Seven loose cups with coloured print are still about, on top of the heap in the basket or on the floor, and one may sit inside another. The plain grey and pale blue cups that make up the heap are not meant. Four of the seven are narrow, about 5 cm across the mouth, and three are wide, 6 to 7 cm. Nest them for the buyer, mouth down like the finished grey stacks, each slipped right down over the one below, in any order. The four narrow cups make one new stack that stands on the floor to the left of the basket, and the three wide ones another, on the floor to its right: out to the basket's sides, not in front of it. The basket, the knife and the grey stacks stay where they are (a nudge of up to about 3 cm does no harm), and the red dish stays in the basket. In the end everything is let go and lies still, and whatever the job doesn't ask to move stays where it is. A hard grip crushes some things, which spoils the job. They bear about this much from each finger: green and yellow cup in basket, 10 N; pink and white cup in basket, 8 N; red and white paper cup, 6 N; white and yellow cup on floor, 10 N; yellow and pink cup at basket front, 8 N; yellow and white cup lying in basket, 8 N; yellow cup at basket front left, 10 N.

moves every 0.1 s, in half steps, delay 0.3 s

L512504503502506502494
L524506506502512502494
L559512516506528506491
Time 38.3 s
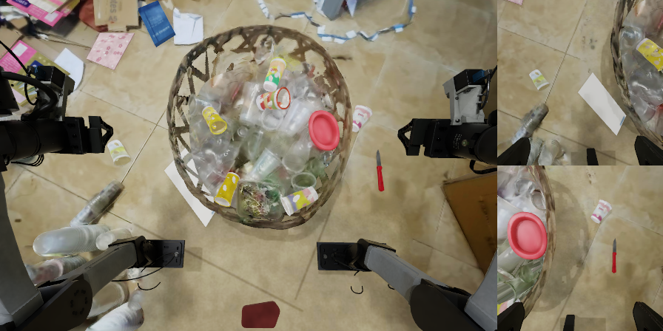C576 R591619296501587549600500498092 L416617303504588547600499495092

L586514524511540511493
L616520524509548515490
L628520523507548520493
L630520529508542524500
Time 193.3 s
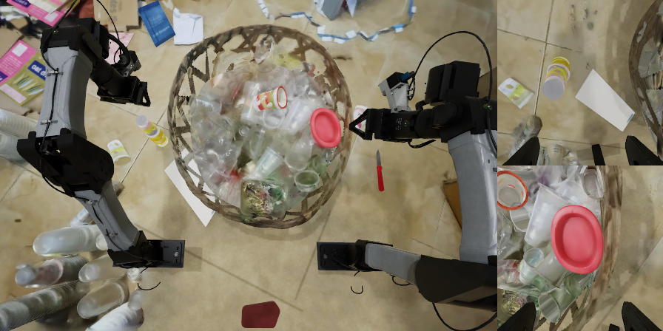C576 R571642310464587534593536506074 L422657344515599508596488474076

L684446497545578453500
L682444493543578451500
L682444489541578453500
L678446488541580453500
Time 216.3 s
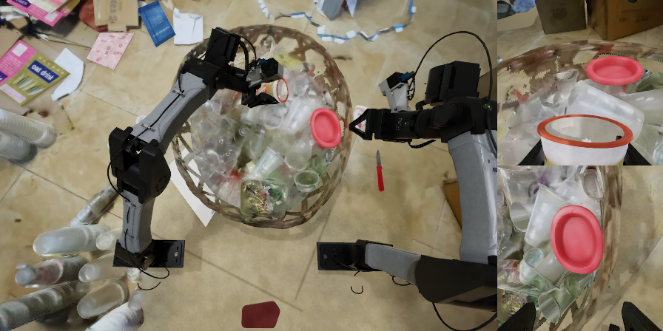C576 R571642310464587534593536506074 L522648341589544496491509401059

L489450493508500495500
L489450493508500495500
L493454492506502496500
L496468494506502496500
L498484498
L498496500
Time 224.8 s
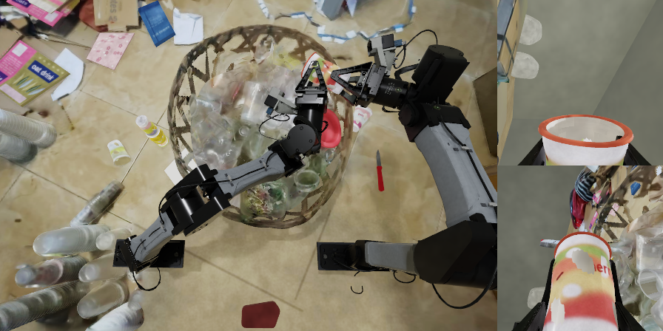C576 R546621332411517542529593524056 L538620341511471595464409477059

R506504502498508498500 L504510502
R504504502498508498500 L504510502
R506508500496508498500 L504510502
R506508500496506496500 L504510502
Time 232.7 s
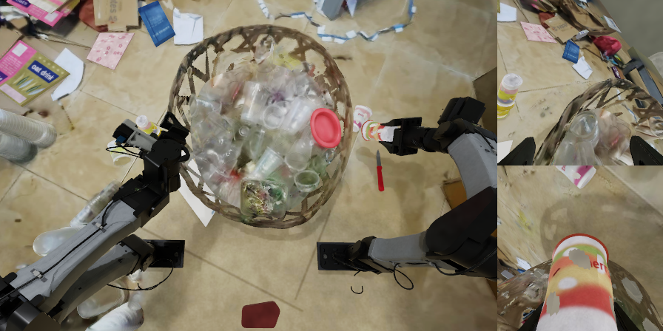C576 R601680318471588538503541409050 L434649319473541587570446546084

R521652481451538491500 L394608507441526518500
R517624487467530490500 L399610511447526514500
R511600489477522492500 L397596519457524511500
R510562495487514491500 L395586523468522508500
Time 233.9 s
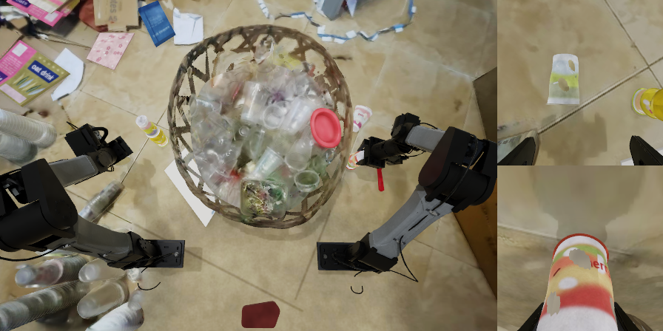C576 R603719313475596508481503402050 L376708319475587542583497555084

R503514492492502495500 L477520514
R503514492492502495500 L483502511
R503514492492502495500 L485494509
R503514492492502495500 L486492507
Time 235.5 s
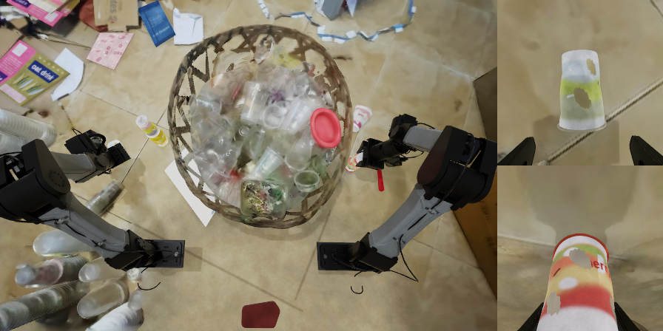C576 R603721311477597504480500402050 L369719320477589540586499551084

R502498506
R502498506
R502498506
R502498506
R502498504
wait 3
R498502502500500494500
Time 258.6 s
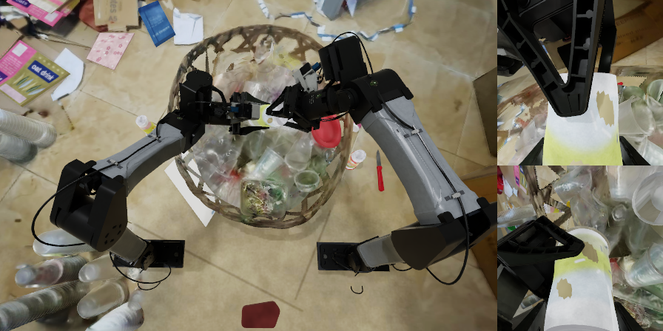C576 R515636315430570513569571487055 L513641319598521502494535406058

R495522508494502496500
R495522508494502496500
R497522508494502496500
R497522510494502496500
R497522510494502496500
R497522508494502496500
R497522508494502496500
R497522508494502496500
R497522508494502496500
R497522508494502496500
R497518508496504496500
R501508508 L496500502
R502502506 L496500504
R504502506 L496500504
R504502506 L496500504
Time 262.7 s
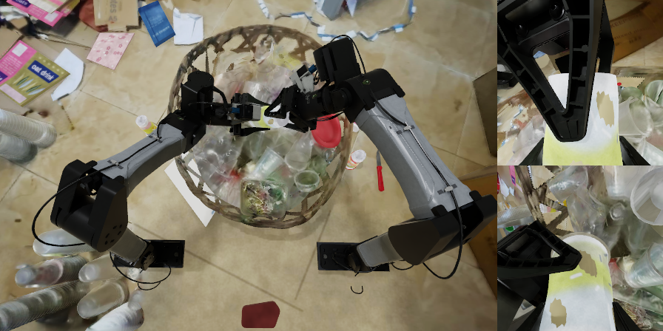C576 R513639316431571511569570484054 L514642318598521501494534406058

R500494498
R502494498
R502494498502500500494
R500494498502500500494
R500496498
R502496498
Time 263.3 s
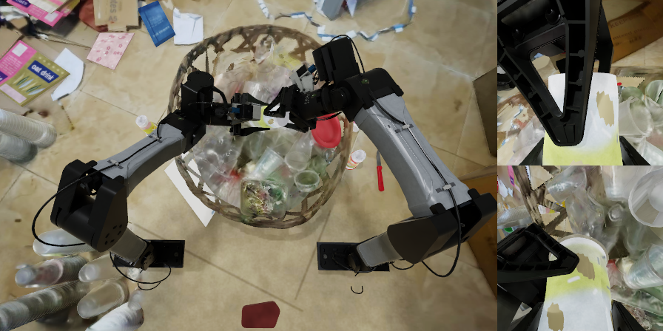C576 R514640316431572511570570484054 L514642318598521501494534406058

R502494498
R502494498
R500494498
R500494496
R500494496
R502496498
R502494498
R502496498
R502494498
R500496498
R500496496
R500494496
R502496498
R502494498
R502496498
R502494498
R502494498
R500496496
R500494496
R502496498
R502494498
R502494498
R500494498
R500494496
R500494498
R502496498
R502494498
R502496498 L500500500500500498524
R502496498 L500500500500500498524
R500494496 L500506498496500500513
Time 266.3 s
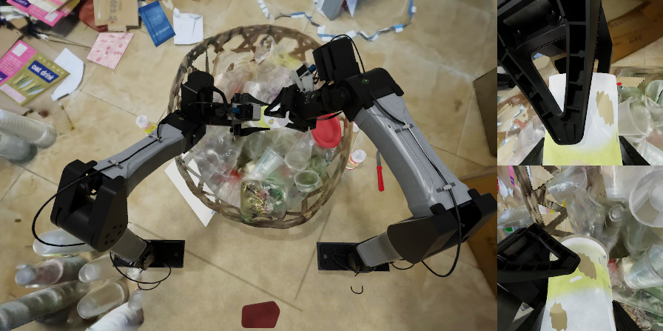C576 R514639316431572511570570484053 L514642318598521501494534406058

R498494494 L498510498494498502500
R498492494 L498510500494498502500
R498494494 L498510500494498502500
R500494496 L492510501494498502500
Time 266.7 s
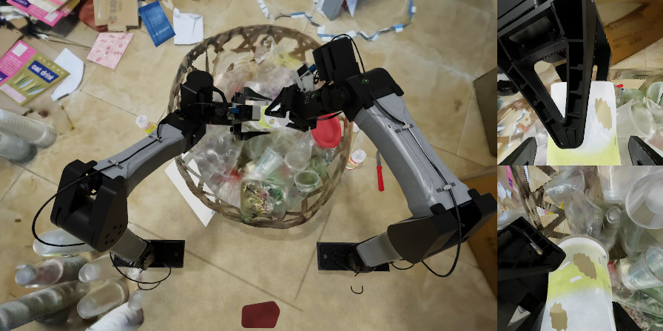C576 R514640317432572512571569484053 L514640318598519500493537407082

R500494496 L486508501494498502500
R500494496 L462504501494498502500
R498492494 L440500500496496504500
R498494494 L402488497
R498494494 L375472491
R511494491498500502500 L365462493494488504500
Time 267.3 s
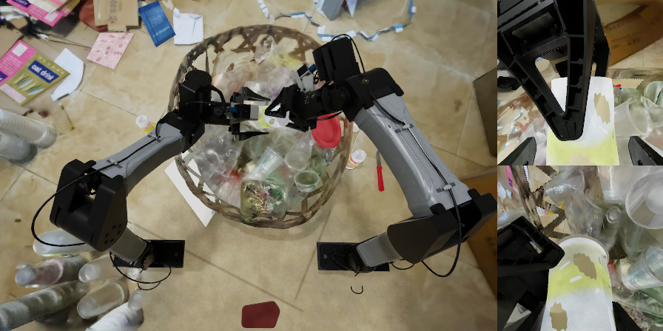C576 R514640317432572512571569484053 L510641319598520500493533406082

R525496486496502498500 L367464495487476509500
R558496470493506492500 L383482496477460514500
R590492462493510488500 L394498501469446518500
R623482455497516484500 L390522506461434523500
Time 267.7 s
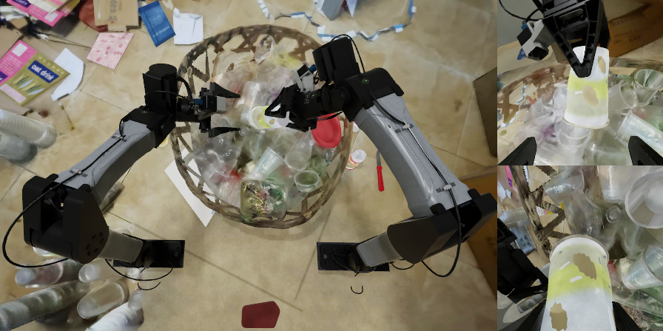C576 R515640316433573510571568482053 L489637320597525506500524403082

R641470454503520482500 L377538513456422527500
R650466462509524481500 L367544521452418529500
R652468469511526481500 L363544524450416532500
R655476477513524483500 L370540527450418532500
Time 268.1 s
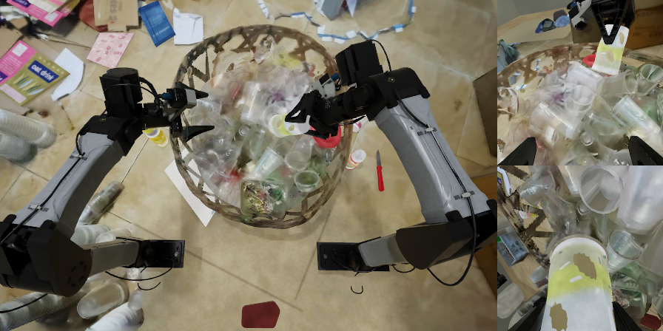C576 R533640310441580511574559468053 L472634320589535528526511404082

R655482481515520485500 L374528531454416531500
R653492481517514487500 L386510532462422529500
R649498480519510487500 L394508527468424526500
R641514478517504487500 L415506522475440522500
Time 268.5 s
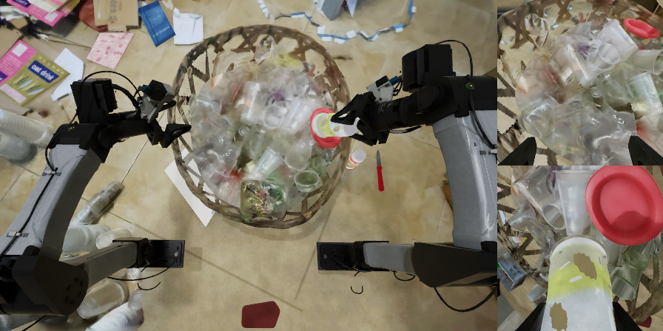C576 R561635308451584524571554455053 L454641323568559544560492420082

R637530474513500485500 L431508517481452517500
R615568480497490482500 L453508511489468511500
R599602489481482481500 L466510508493478509500
R564640502462474479500 L474512504492484507500
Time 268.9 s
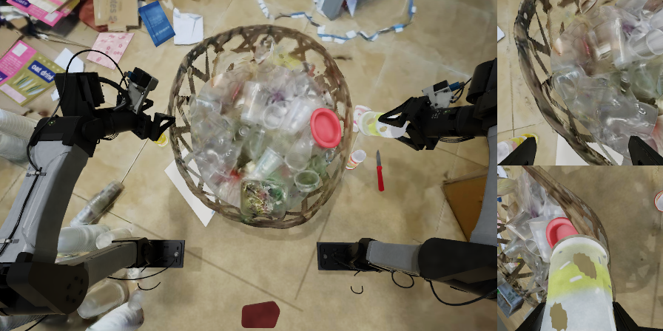C576 R588636307461585536569553451053 L443641326547571552580490441082

R537656509454470473500 L478510504494488506500
R513660509452468467500 L482508501494490504500
R491660509449466463500 L482508501494490504500
R486656499453468465500 L482508501494490504500
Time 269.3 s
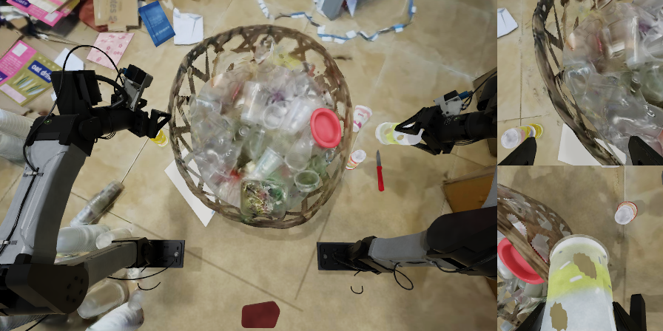C576 R602655308468593519578537449053 L441641327543573553583490446082

R491654493459474465500 L482508501494490504500
R503626482470484472500 L484508501494490504500
R508600473479490479500 L484508501494492504500
R510562473487496489500 L486506503496492504500
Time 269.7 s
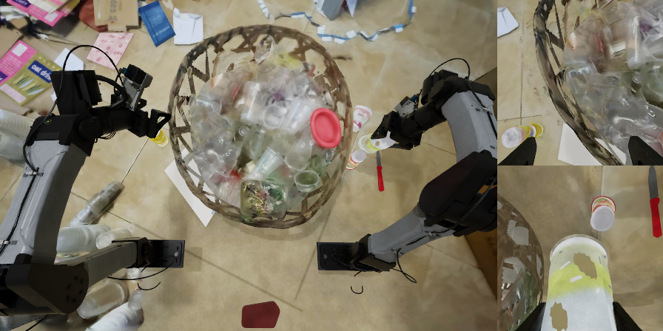C576 R600684312485598490591510461053 L441641327543573553584490446082

R504538478492498495500 L488506503498494504500
R499522482494498498500 L488506503498494502500
R497514484 L488506503498494502500
R495512482 L490506503496496502500
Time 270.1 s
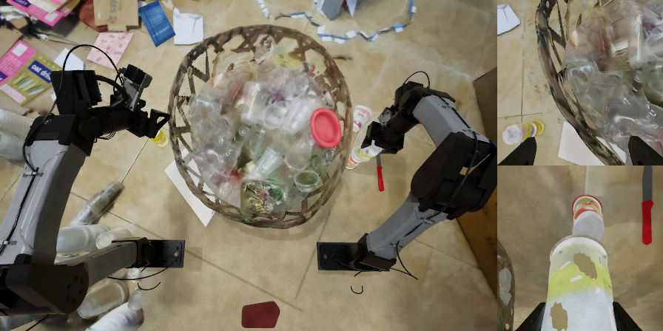C576 R602693311492599485593502463053 L440642327542574553585490447082

R495512484 L490506503498496502500
R493512484 L490506503
R493512484 L490506503498496502500
R495512484 L492506501
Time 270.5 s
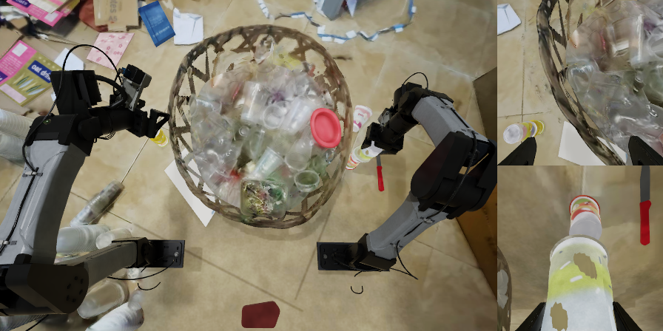C576 R602694311493599485593501463053 L440642327541574553585490448082

R495512484 L492506503
R493512484 L492506503
R493512484 L492506501
R493512484 L492506501
R493512484 L492506503
R493512484 L492506503
R495508488 L492506503
R498504494 L492506501
L492506503
L492506503
L492506501
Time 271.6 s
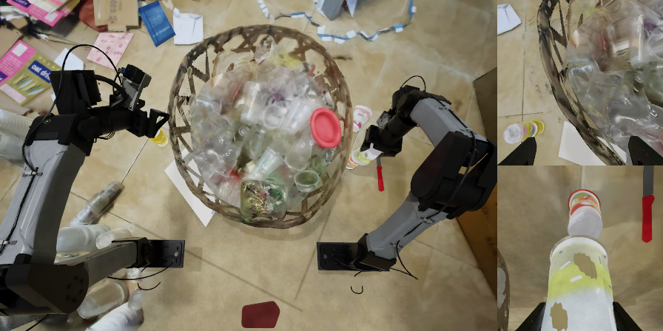C576 R601695309492598483593501463053 L440642327541574553585490448082

L492506501
L492506501
L492506503
L492506501
L494506500
L494506500
L494506500
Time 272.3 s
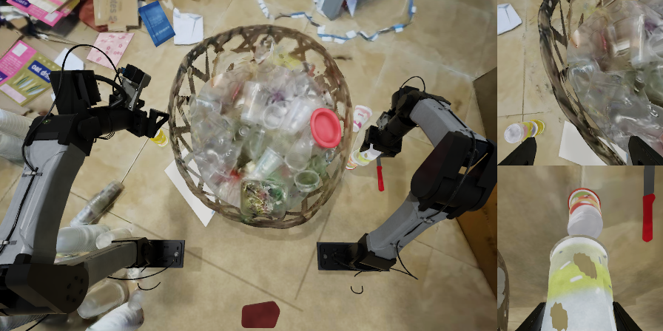C576 R601695309492598483593501463053 L440642327541574554585490448082

R505500510 L496506500
R511502517502500498500 L496506500
R516510525 L496506500
R520510533506500498500 L496506500
R522508535508502497500 L496506500
R520504533508502497500 L496506500
R518502529506502498500 L498504500
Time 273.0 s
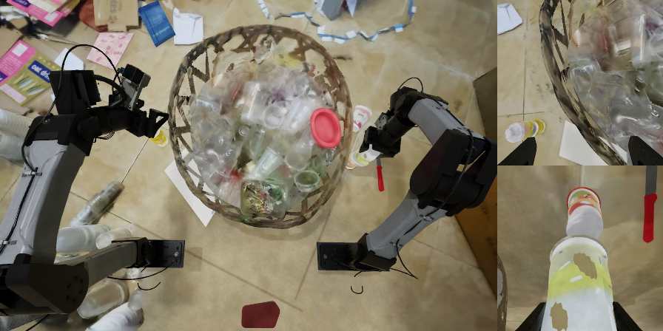C576 R602698309492598481593501464053 L439642327541574554585491448082

R518504527506502496500 L498504500
R520506527506502496500
R520506525506502498500
R518502525506502498500
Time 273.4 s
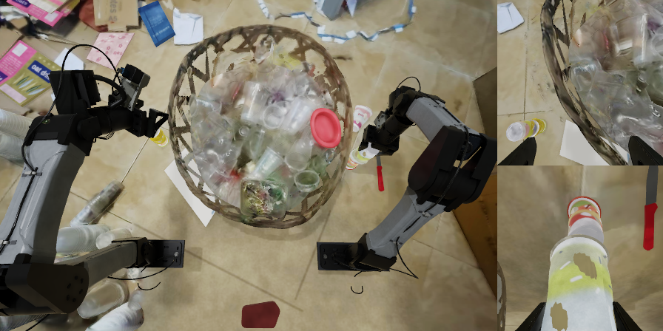C576 R603700312493598482593501464053 L439642327540574554586491449082

R515498521506502498500
R515494521506502498500
R515492519506502498500
R515492519506502498500
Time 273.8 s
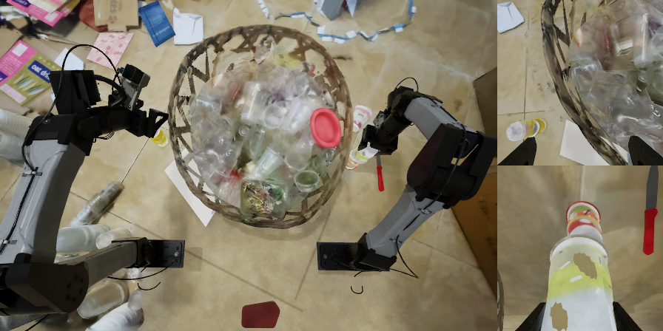C576 R603702313493598482593500464053 L439642327540574554586491449082

R515492517506502498500
R515492517506502498500
R513492517506502498500
R513492517506502498500
R513492517506502498500
R513492515506502498500
R513492515506502498500
R513492515
R513492513
R513492513
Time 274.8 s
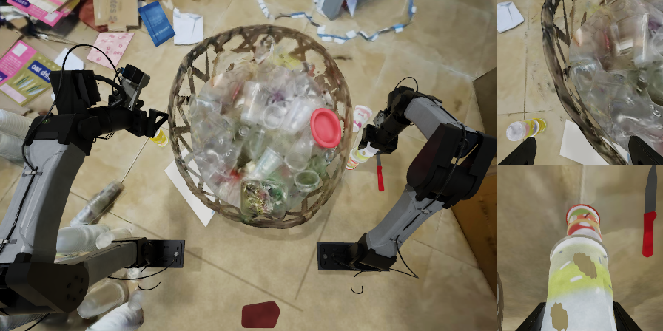C576 R604702313494598483594500465053 L439642327540574554586491449082

R513492513
R513492513
R513492513
R511492513
R509492511
R504496506
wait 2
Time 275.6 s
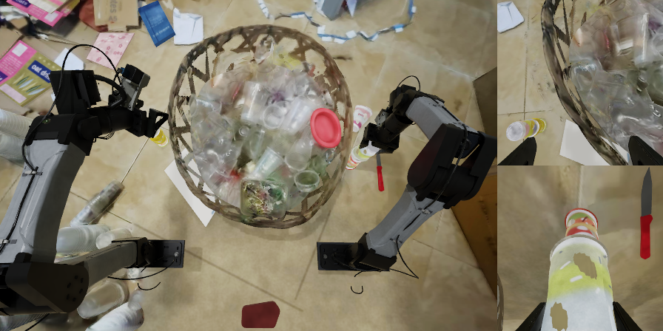C576 R605701315494599485593500464053 L439642327540574554586491449082

hold
R502504498498502502500
R502510496
R502512496496500502500
R497518492494500502500
R495520490492500503500
R495516492494500502500
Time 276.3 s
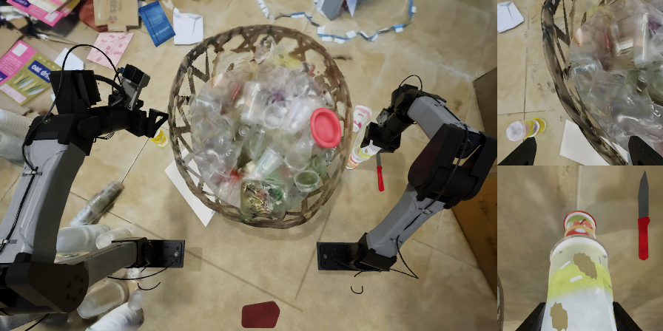C576 R606702315494599485593500463053 L439642327540574554586491449082

R495516492494500502500
R495516492494500502500
R495516492494500502500
R495518492494500502500
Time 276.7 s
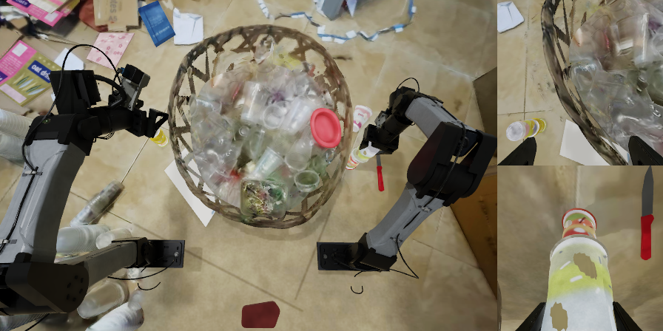C576 R605704314493598482593500464053 L439642327540574554586491449082

R495518492494500502500
R495516492494500502500
R495518492494500502500
R495518492494500502500
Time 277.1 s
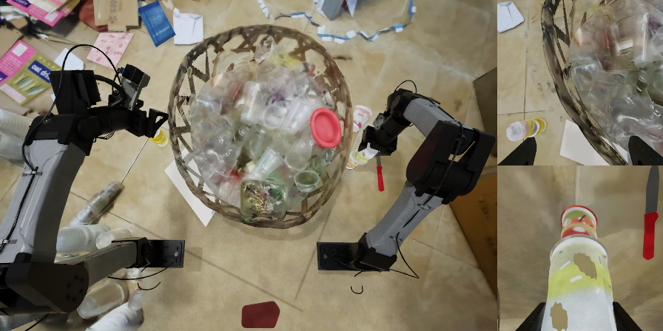C576 R605707313492598480593500464053 L439642327540574554586491449082

R495516492494500502500
R498516494
R498518496
R498516498
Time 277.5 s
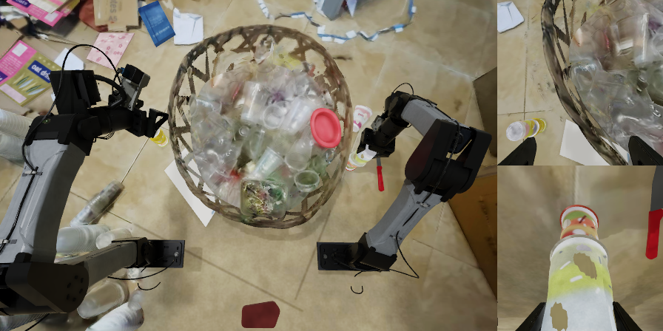C576 R605709311491597477593500464053 L439642327540574554586491449082

R498518496
R498520494
R496518494
R495520492500500500500
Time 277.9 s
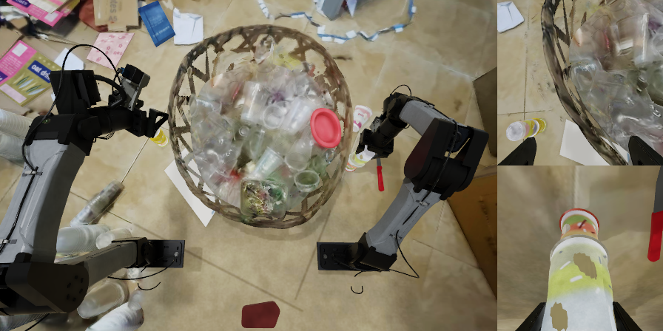C576 R605711312492597477593500464053 L439642327540574554586491449082

R495522492
R493520484
R490524475494500502500
R490528475
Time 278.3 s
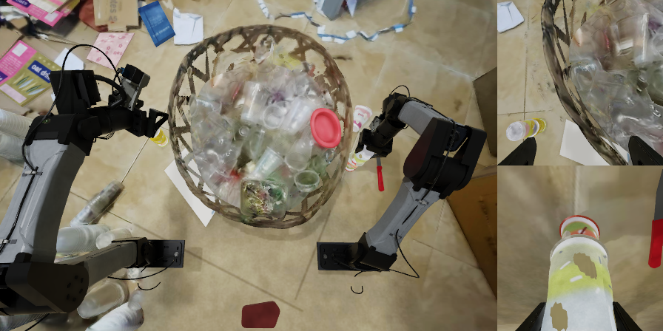C576 R606713314493598481593500464053 L439642327540574554586491449082

R490526473492500503500
R490528475494500502500
R490530475
R490528473492500503500
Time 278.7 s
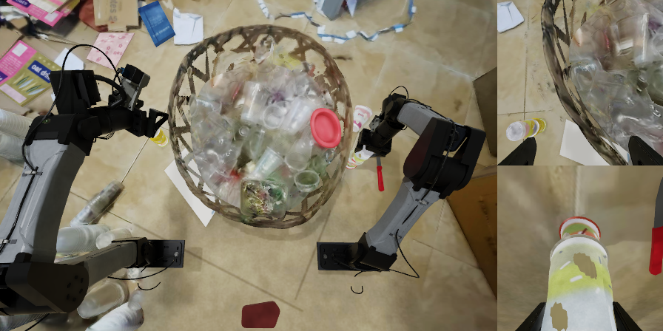C576 R606715315493598483593500464053 L439642327540574554586491449082

R490528473492500503500
R490528475494500502500
R490526473492500503500
R488528471492500505500
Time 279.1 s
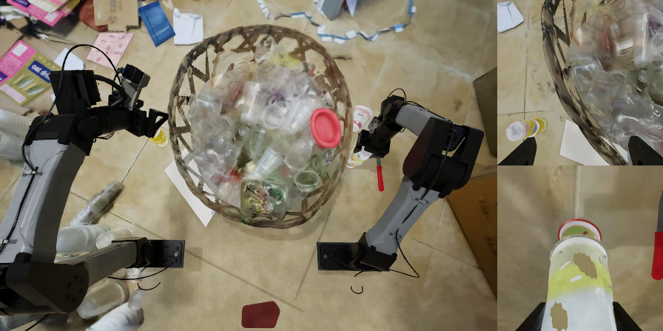C576 R606717315494598484593500464053 L439642327540574554586491449082

R490530473492500503500
R490528471490500505500
R488528471490500505500
R490528473492500503500
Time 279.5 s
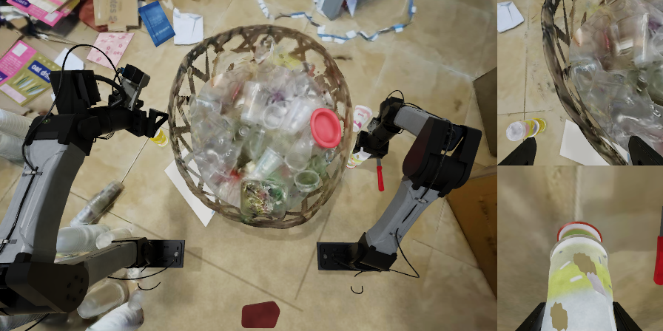C576 R606719315494599485593500464053 L439642327540574554586491449082

R490526477492500503500
R488528475492500503500
R488534475492500503500
R500500500500500500500
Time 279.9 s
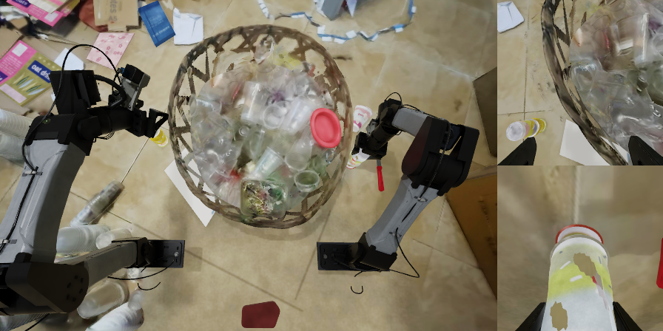C576 R606721314494599484593500464053 L439642327540574554586491449082

R500500500
hold
hold
hold
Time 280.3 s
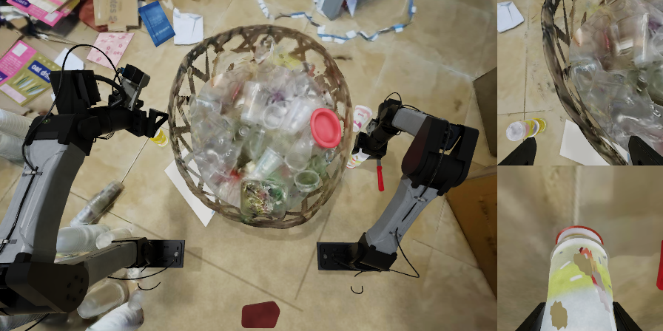C576 R606721315494599485593500464053 L439642327540574554586491449082

hold
R498502498500500500535
R498502498500500500535
R498502496500500500516
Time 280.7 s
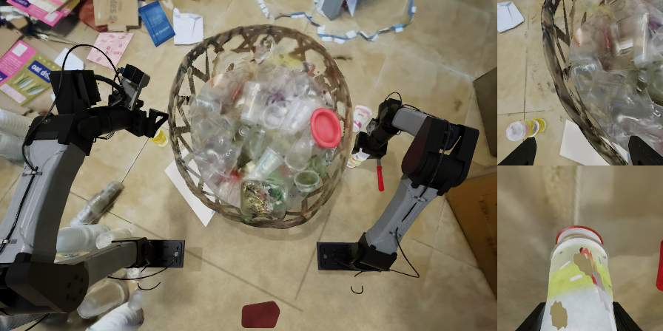C576 R606721315494599485593500464053 L439642327540574554586491449082

R498502496
R498502496
R498502494
R498496496
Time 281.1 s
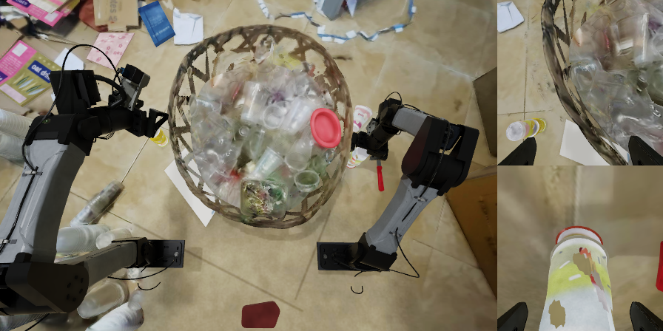C576 R606721315494599486593500464087 L439642327540574554586491449082

R498488496
R500462500
R503436508
R508388524
R513346539510500497500
R528366582535506492500
R536408614557510490500
